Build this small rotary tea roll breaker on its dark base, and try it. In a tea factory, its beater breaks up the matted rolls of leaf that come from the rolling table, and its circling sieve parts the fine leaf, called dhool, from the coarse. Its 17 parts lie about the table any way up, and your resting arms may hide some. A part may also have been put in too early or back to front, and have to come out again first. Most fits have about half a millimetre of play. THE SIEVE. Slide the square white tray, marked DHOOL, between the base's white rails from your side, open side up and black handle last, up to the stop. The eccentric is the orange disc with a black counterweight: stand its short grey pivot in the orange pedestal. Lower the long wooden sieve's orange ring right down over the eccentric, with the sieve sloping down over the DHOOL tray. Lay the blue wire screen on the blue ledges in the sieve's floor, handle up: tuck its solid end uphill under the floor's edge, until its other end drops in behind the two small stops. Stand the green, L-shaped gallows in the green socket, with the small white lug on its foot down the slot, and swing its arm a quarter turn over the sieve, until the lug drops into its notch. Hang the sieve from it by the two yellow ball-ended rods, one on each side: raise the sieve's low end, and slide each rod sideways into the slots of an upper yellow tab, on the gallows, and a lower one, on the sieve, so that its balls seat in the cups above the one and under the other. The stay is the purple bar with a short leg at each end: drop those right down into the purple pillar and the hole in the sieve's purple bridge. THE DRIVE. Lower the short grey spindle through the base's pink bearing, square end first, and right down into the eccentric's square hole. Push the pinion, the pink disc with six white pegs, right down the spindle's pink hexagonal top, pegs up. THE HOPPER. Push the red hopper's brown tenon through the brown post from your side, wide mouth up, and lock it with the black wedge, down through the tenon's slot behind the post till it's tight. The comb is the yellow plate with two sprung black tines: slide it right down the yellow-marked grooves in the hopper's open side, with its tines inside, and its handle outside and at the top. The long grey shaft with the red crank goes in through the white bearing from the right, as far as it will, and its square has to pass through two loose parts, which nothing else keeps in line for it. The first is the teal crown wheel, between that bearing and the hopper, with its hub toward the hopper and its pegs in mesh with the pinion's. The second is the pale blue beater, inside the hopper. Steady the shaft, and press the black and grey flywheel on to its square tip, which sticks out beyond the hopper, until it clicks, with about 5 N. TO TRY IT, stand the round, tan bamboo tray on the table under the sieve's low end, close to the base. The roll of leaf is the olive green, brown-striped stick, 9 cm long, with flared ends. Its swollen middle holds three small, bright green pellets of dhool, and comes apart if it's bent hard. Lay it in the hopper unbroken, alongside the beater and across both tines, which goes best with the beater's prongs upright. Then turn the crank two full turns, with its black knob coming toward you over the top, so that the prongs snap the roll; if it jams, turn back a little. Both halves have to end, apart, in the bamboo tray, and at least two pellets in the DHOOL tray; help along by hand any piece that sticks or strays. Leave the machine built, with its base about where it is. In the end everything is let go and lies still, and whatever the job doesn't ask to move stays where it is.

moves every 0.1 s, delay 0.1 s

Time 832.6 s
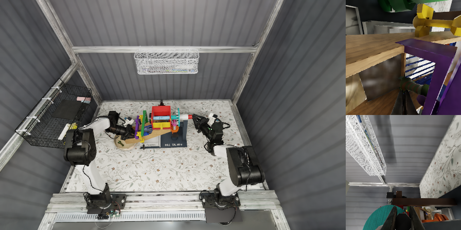C551 R531670383446499584500600501017 L444702365579561504561421505000

L500499506503500501500
L500499505503500501500
L500500504
L500500502
L500500502
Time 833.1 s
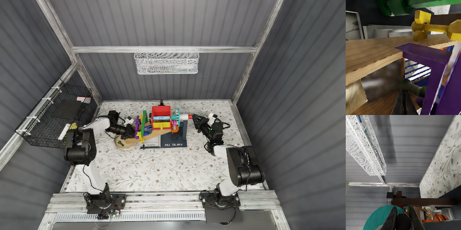C551 R531670383446499584500600501017 L443702366579561505561421504000

L500500502
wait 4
L497497500
L493494500
L490492499
L488490497
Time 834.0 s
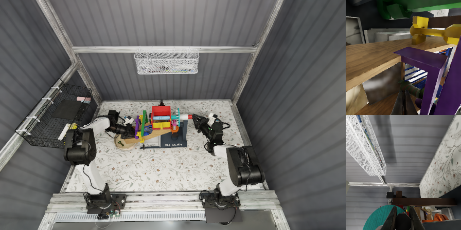C551 R531670383446499584500600501017 L443702367578562507562421501000

L488489493497500499500
L486488490495500499500
L487491483491499498500
L488491479489499498500
L489490479487499497500
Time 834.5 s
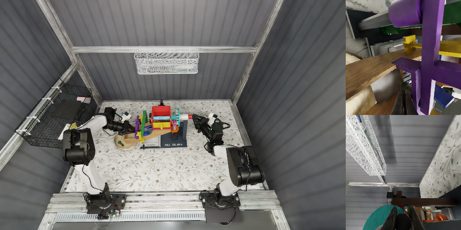C551 R531670383446499584500600501017 L438698371578562512563422493000

L490487480486499496500
L493484484484498493500
L496484486481496490500
L498485487478496488540
L499484487477495487540
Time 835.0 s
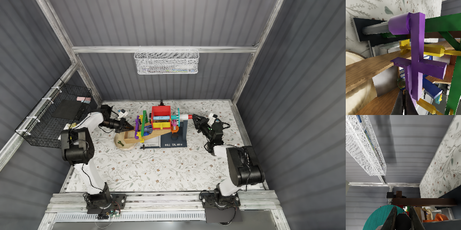C551 R531670383446499584500600501017 L435692374580559512559420495013

L499483487478495487540
L500484485478495487535
L500484486478495488528
L500485487477495488511
L500489485479495490500
